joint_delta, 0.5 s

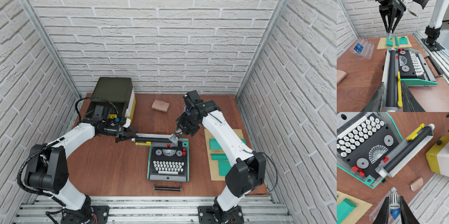R joints 23 94 94 -70 -15 -116, 321 -122 214, 20 37 -91, 59 70 41, 17. L joints -9 95 65 -32 70 66, 317 95 189, 1 -95 -30, -100 1 -7, 31. Camera -124 -56 905, 63 -1 -78, 0 -100 1

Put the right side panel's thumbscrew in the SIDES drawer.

R525585391807163562484 L480490463680486405499
